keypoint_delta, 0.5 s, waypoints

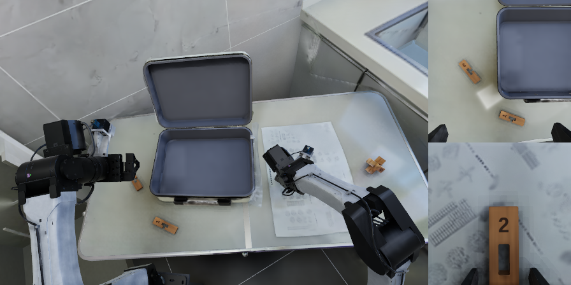R 165 855 337, 26 90 35, 81 -1 -59, 47. L -338 565 288, 3 88 48, 100 -1 -6, 95. Camera 874, -12 85 51, 99 14 0

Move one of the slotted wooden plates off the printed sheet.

R501482499529500477474500518 L500500500
